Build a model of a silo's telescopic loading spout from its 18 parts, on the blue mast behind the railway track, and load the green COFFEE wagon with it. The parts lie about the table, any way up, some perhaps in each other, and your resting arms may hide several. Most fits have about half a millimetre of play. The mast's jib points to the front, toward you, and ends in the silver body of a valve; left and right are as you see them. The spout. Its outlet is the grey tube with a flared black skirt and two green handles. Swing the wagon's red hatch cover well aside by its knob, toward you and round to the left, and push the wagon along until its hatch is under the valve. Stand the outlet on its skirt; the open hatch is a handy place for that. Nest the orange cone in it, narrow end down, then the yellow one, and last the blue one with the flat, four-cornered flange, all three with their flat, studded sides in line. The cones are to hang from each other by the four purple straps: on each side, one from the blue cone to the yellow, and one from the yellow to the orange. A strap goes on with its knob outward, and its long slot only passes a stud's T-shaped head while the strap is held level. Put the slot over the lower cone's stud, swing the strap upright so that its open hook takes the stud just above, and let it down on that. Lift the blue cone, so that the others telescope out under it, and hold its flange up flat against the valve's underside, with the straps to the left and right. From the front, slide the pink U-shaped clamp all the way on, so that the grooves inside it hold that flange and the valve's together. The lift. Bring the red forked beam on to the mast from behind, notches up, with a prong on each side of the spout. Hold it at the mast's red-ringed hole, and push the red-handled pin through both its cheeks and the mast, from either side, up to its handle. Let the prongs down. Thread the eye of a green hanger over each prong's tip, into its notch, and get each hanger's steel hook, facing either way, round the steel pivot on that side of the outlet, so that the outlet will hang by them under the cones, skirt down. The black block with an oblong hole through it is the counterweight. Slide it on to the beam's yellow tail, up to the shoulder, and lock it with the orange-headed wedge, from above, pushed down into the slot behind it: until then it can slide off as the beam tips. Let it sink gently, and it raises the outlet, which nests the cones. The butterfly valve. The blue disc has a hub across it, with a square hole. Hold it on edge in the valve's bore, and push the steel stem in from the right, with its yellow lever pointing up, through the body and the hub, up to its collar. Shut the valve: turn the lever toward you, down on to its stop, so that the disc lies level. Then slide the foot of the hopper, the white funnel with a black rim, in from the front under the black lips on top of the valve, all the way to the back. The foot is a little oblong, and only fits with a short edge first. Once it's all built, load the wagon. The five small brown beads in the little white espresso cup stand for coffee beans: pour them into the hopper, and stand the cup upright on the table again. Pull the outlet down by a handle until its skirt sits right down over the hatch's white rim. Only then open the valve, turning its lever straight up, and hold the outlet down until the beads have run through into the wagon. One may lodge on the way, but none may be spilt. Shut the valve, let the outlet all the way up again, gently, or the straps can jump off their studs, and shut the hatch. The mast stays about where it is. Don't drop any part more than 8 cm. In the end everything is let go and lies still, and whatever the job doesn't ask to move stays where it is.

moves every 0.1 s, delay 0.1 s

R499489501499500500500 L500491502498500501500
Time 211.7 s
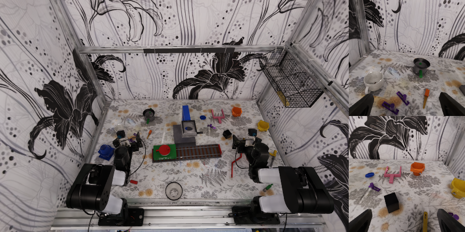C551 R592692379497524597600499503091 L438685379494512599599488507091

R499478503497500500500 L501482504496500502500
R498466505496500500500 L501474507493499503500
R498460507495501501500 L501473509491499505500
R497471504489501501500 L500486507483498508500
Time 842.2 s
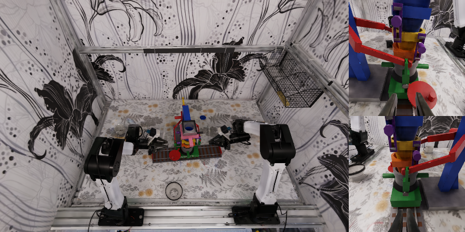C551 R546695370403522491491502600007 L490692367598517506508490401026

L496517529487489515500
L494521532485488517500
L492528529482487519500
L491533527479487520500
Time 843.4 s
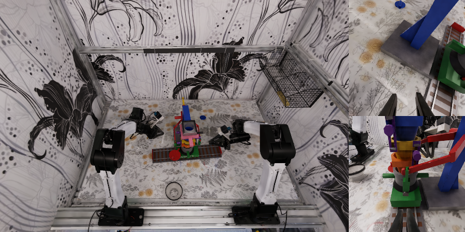C551 R546695370403522491491502600007 L480703394571566524553474419026

L480523513480485521500
L479521512481484521500
L477520509481483521500
L477519505482483521500
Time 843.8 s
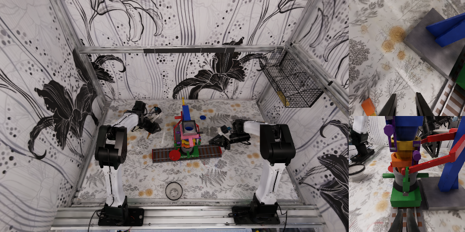C551 R546695370403522491491502600007 L474704401553581525569476432026

L476518503482483521500
L475517502483482522500
L475516500484483521500
L477515497486484519500
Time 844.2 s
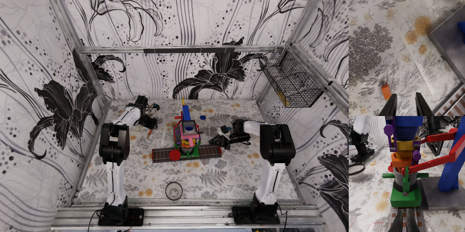C551 R546695370403522491491502600007 L468705405533592523583483446026

L480515495487487516500
L486514493489491512500
L489515494491492510500
L490515494491493510500
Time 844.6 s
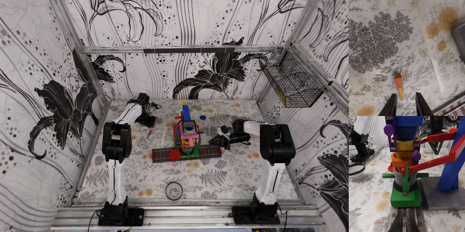C551 R546695370403522491491502600007 L462705406518596519590491458026

L491515496492493510500
L491514498493493510500
L490515497493493510500
L492514497493494508500
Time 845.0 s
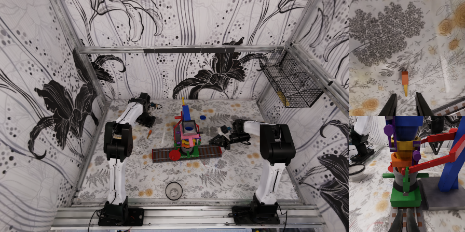C551 R546695370403522491491502600007 L459706406510598517593497463026

L495513497494496506500
L498512496494498504500
L499512495495499503500
L500512496495499502500
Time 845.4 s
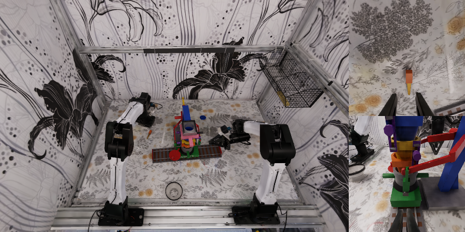C551 R546695370403522491491502600007 L458706406506599515594500467026

L500512497496499502500
L501511497496499502500
L501507497
hold
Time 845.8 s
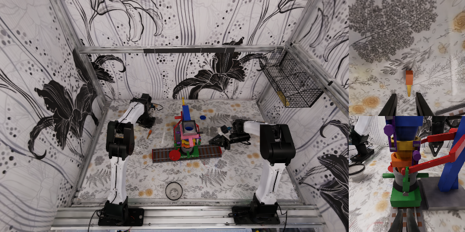C551 R546695370403522491491502600007 L458709405504599512595500467026

hold
L499498501
L499498501
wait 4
L501508501
L502515502
L502520501
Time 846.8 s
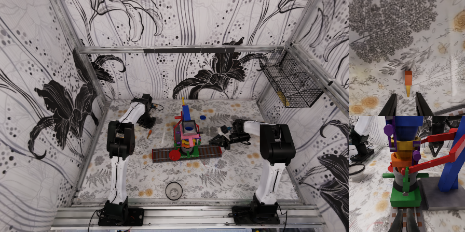C551 R546695370403522491491502600007 L458709405504599512595500467026

L502524500
L501523498
L501521498
L501519498
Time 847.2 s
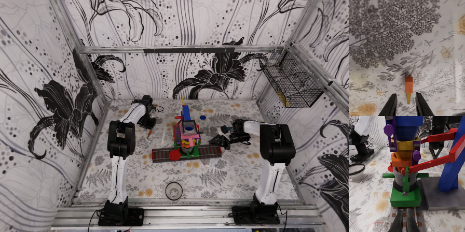C551 R546695370403522491491502600007 L459713406504599512595500468026

L501519498
L501520497
L501521497
L500520497
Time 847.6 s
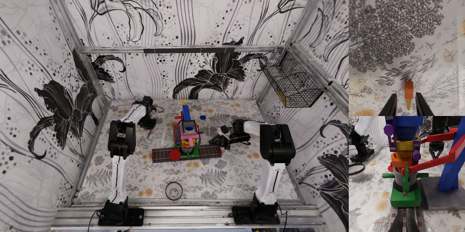C551 R546695370403522491491502600007 L459715407504599513595501468026

L500517497
L500514496
L500512495
L500512495
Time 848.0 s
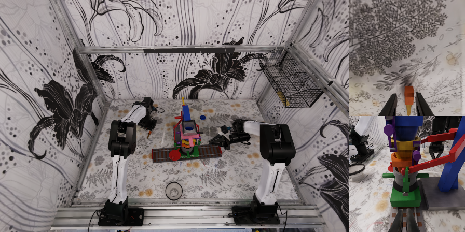C551 R546695370403522491491502600007 L459717407504599513595501468026

L500510495
L500506498
L500502499
hold
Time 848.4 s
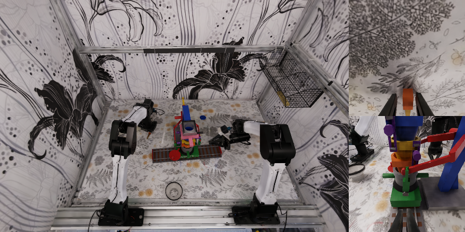C551 R546695370403522491491502600007 L459720406504599511595500468026

hold
hold
hold
L500499500500500500473
L500499500500500500473
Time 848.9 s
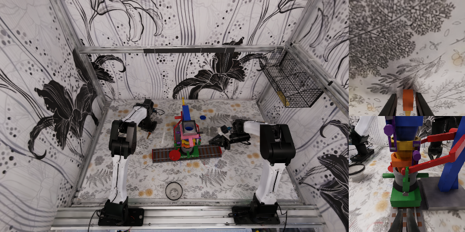C551 R546695370403522491491502600007 L459720406504599511595500468019

L500499500500500500488
L500499500500500500488
L500499500500500500488
L500491500
L500483500
L500469500
L500455502
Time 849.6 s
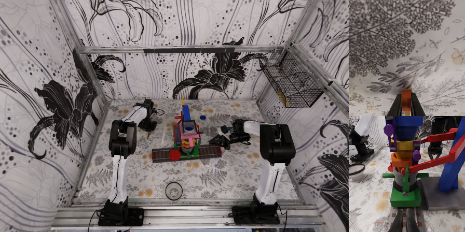C551 R546695370403522491491502600007 L459720405503599510595500468012

L500460503
L500469502
L499479499
L500480501
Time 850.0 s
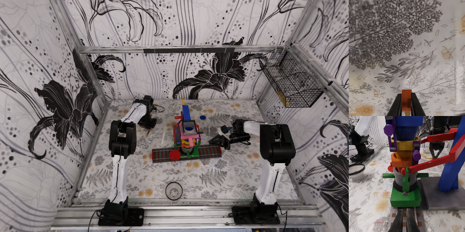C551 R546695370403522491491502600007 L459714406503600509595500468012

L500480504504501499490
L500480505504500499490
L501481506505501499490
L501483505504501499490
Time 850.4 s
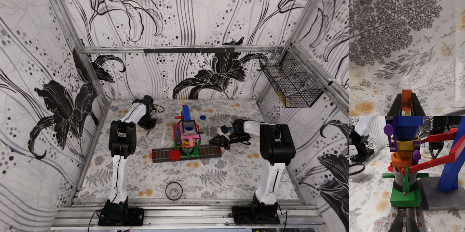C551 R546695370403522491491502600007 L459713405503600508595500468012

L501488503503501499490
L500496502
L501502499
L500505499
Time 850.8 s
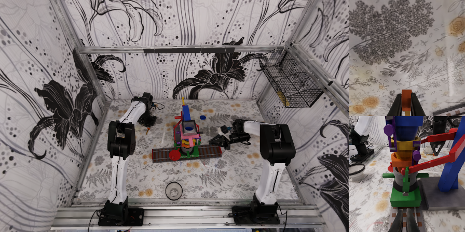C551 R546695370403522491491502600007 L459708406504599512595501468012

L500504499
L500504499
L500504499
L500504499
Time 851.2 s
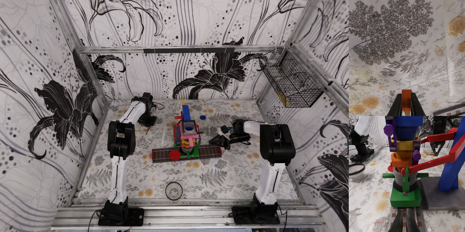C551 R546695370403522491491502600007 L459708406504599512594501467012

L500504499
L500504499
L499504499
R500501504494500494500 L499504499
R500501508488501489500 L500504499
R501502512483502484506 L500504499
R502502513479504481506 L500504499
R503505510476506480507 L500504499
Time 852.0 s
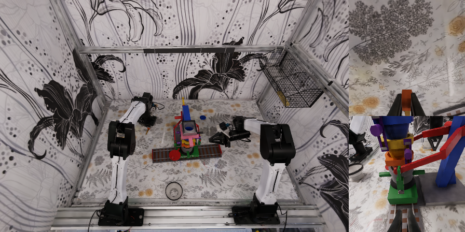C551 R547695373405529491494509599010 L459708406504599512594501467012

R502507508475507479500 L500504499
R503508507475508479505 L500503499
R503508508476509479500 L499503499
R505509508476511479505 L500503499
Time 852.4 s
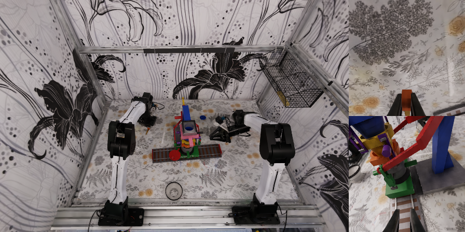C551 R548695377411544491504528596017 L459708406504599512594501467012

R506510508476513479500 L500503499
R506511508477514480505 L500503499
R507511508478515480500
R507512509479517480505
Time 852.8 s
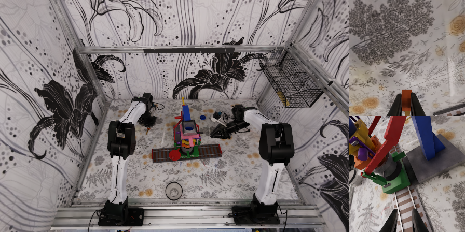C551 R550695380419558492522544587022 L459708406504599512594501467012

R508512509480518481500
R508512509481519481505
R509511510482519481500
R509510511483520482505
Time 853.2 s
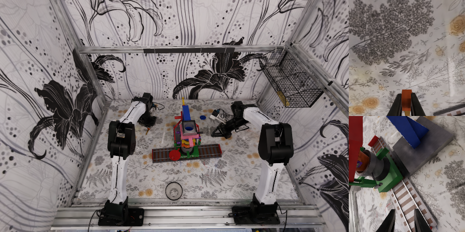C551 R553696383428569494544552573028 L459708406504599512594501467012

R509511511484521482500
R509512509484522483505
R509511509485522483500
R509510510487523483500
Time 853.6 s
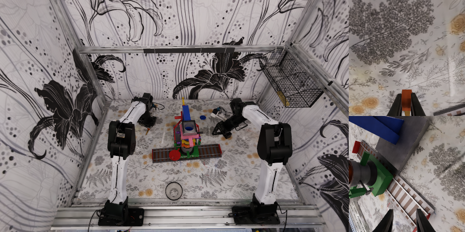C551 R556697385438579496565553554033 L459709406504599512594501467012

R509510511488523483500
R509510510489524483505
R509510511490524483505
R510509510491525483506
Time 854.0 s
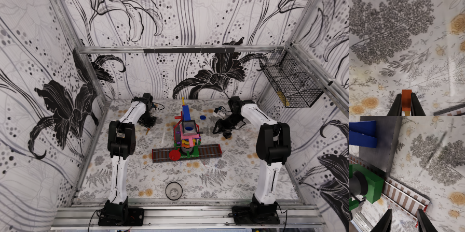C551 R558698387450587499582548532037 L459709406503599511594500467012

R510509510492525483500
R510509510493526483500
R510508510494526483500
R510508510495526483505
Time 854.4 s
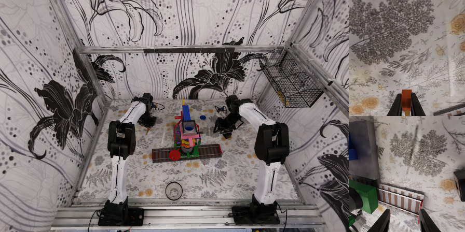C551 R561700388463593501593537508041 L459709406503599511594500467012

R511507510496526483505
R511507509497527483506
R511506509499527483500
R510506508500527483500
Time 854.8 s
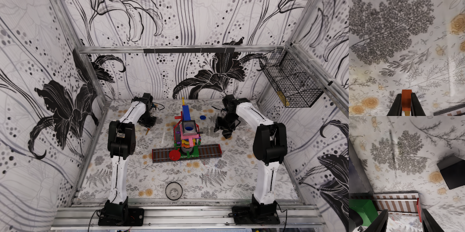C551 R563701389477597504596524483048 L459709406503599511594500467012

R510505508501527483500
R511504509503527482505
R512503509504527482505
R512502509506527482506
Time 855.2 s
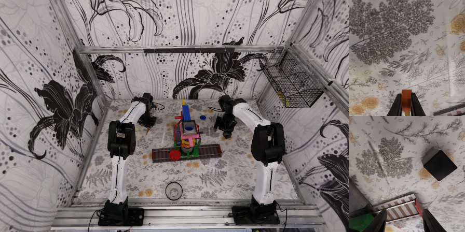C551 R565702389491599506591511460052 L459709406503599511594500467012

R512502509507527482500
R512501508508526482500
R512501508509526481500
R513502508511526481500
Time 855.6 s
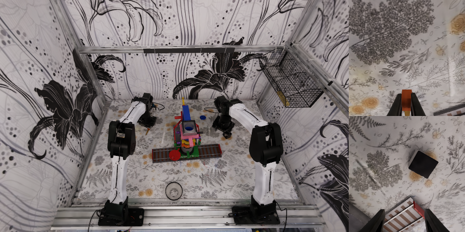C551 R566702390507599510580501440056 L459709406503599511594500467012

R514503508512526481500
R515504508514525481500
R517507509515524481500
R517510509513520483500
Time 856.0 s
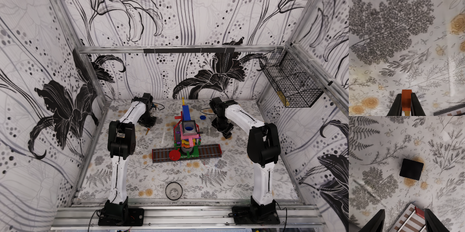C551 R568701391523596516563497423056 L459709406503599511594500467012

R515511511512516486500
R514510511511512488500
R512510510509509489500
R511509510509508490500
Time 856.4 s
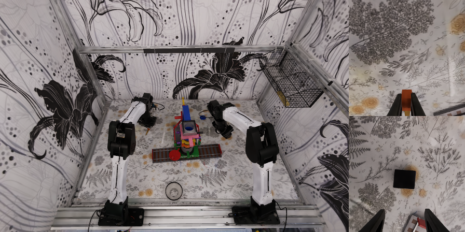C551 R572704392535592519551499414056 L459709406503599511594500467012

R510509511508507490500
R509509509507506491500
R507507508506504492500
R505505506504502493500
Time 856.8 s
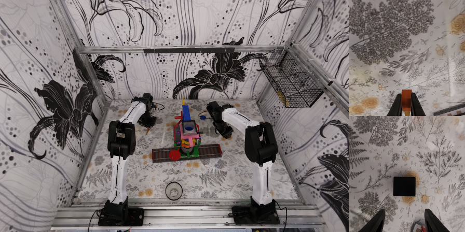C551 R574706393539590521545501411056 L459709406503599511594500467012

R504503505504501494500
R504503504503501494500
R504503504503501494500
R503502504502500494500
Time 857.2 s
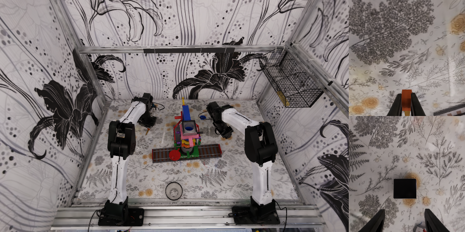C551 R574706394541589522544502410056 L459709406503599511594500467012

R502502502501500496500
R501501501
hold
hold
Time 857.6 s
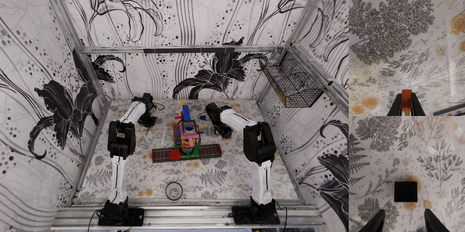C551 R575707395544586523544502410056 L459709406503599511594500467012

hold
hold
R503508502
R506514503
R509519504500499500500
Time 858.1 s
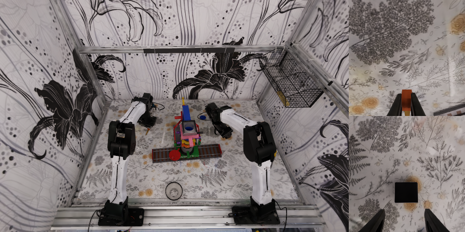C551 R575707395545586524544502410056 L459709406503599511594500467012

R509519504
R508512505
R507508506
R507506506
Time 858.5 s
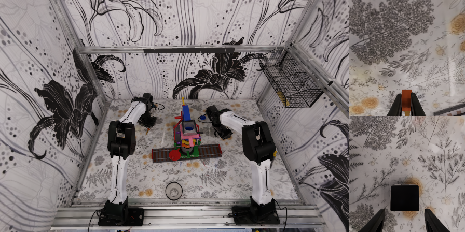C551 R576713395545586524544502410056 L459709406503599511594500467012

R508508504
R509510503
R509510503
R508510503
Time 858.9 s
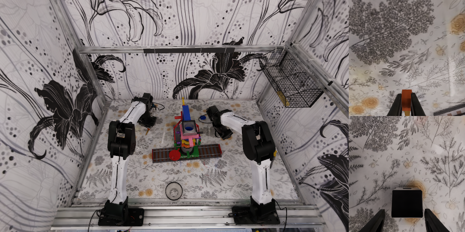C551 R577715396544586525544503410056 L459709406503599511594500467012

R506506503
R505504501
R505502501
R505502500
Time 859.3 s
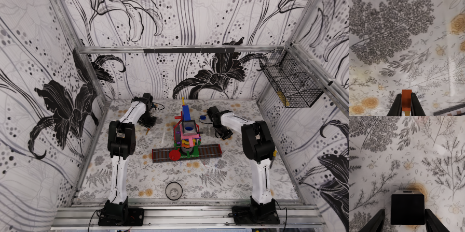C551 R578716397544586525545503411056 L459709406503599511594500467012

R505502500
R505502500
R504501500
R502501500
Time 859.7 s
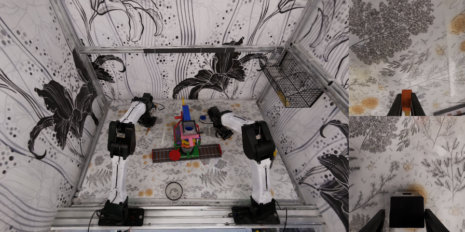C551 R579716397545586525545502411056 L459709406503599511594500467012

hold
hold
hold
R499500500499500500460
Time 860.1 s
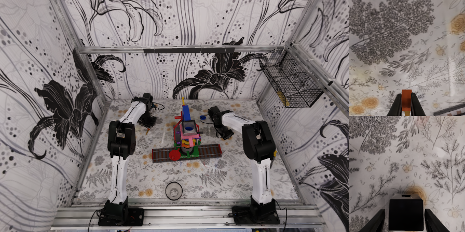C551 R579716397545586524545502411056 L459709406503599511594500467012

R499500500499500500460
R499500500500500500461
R499500500500500500460
R499500500500500500460
